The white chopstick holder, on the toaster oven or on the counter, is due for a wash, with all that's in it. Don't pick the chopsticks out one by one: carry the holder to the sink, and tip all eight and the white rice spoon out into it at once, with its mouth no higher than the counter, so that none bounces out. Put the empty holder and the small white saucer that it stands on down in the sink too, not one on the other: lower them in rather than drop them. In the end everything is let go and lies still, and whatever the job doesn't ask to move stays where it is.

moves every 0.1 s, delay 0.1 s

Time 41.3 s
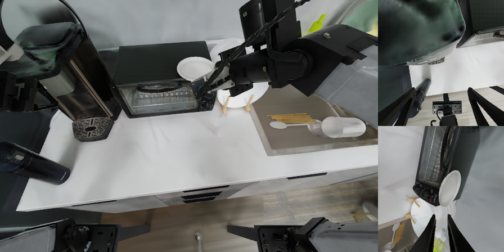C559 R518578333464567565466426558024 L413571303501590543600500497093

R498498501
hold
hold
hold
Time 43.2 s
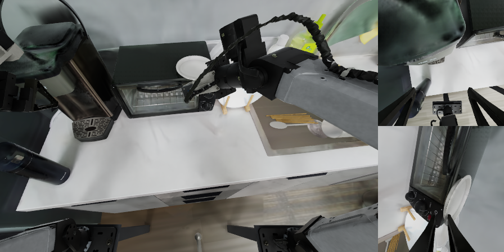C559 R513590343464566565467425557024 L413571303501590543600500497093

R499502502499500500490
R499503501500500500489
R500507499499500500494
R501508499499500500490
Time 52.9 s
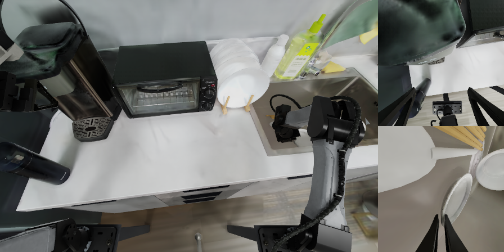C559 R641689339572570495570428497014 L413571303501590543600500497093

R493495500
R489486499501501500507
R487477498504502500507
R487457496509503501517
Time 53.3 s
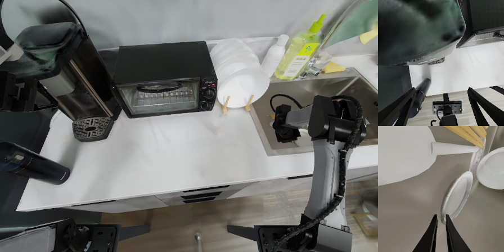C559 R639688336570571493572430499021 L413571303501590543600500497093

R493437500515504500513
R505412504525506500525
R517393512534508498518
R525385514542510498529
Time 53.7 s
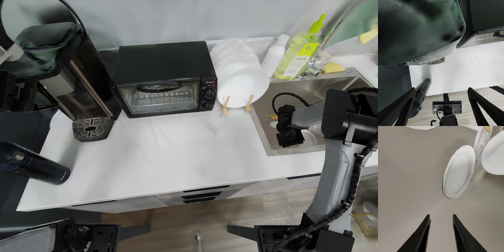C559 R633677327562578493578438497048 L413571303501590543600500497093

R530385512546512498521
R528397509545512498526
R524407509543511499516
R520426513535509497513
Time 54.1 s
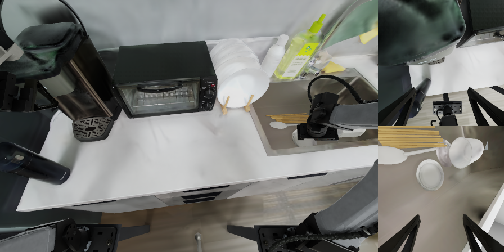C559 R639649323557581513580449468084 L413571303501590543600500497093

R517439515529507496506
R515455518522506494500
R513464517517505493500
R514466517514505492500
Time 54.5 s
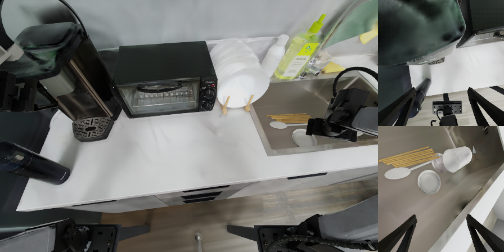C559 R640639322553581524581460457093 L413571303501590543600500497093

R516466516513505491500
R517465516513505490500
R517465516513505490500
R516467515512504490500
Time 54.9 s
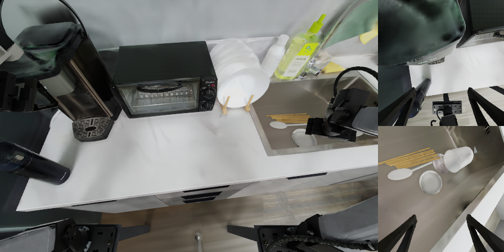C559 R640638323553581526581462455093 L413571303501590543600500497093

R514472513510504491500
R511481510507503493500
R507490507504502496500
R504495504
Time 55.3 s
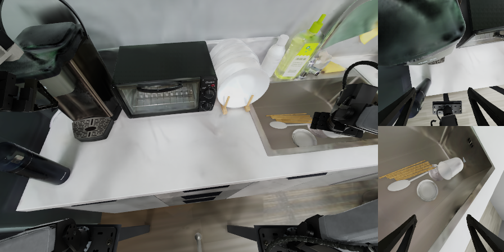C559 R643631326559575530576460449093 L413571303501590543600500497093

R501499502
hold
R499502500
R499502499
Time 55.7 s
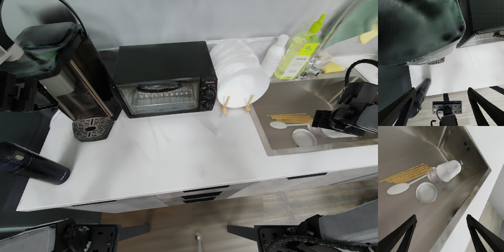C559 R644630327561573531575460448093 L413571303501590543600500497093

R499502499
R499502499
R499502500
R499502500
R499502499
R499502499
R499502499
R499502499
R499502499
R499502500
R499502500
R499502500
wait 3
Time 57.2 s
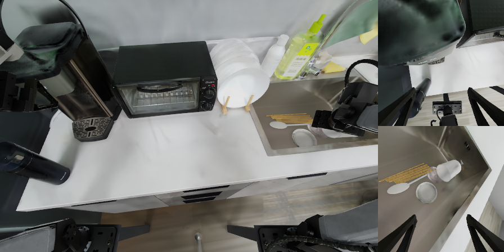C559 R644630327561573531575460448093 L413571303501590543600500497093

hold
hold
hold
hold
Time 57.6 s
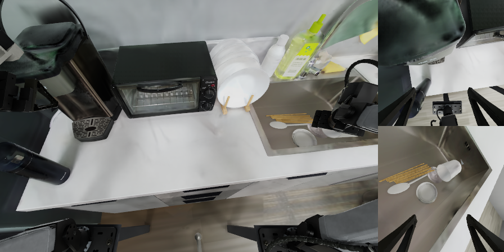C559 R644630327560573531575460448093 L413571303501590543600500497093

hold
hold
hold
hold
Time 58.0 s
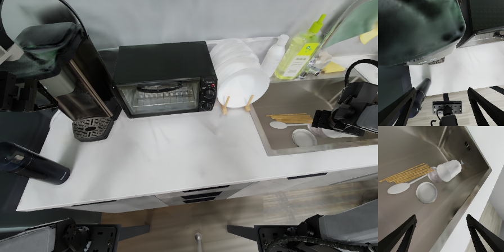C559 R644630327560573531575460448093 L413571303501590543600500497093

done
